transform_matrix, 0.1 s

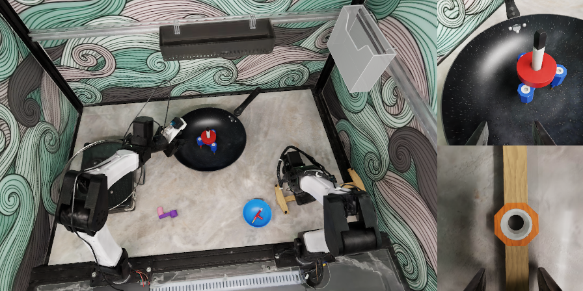R 207 -364 22, 8 -41 -91, -99 -11 -4, 46. L 439 82 131, 50 -68 -53, -85 -52 -13, 40. Camera -116 -31 968, 52 -2 -86, -9 -100 -3
right matrix: 0.079 -0.993 0.082 0.207 -0.906 -0.106 -0.410 -0.364 0.416 -0.041 -0.908 0.022; gripper: 0.046
left matrix: 0.185 -0.845 0.501 0.439 -0.517 -0.518 -0.682 0.082 0.836 -0.133 -0.533 0.131; gripper: 0.040

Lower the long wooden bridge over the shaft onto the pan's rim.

right matrix: 0.101 -0.992 0.077 0.203 -0.898 -0.124 -0.422 -0.367 0.428 -0.027 -0.903 0.017; gripper: 0.045
left matrix: 0.184 -0.845 0.502 0.439 -0.516 -0.517 -0.682 0.082 0.836 -0.134 -0.532 0.131
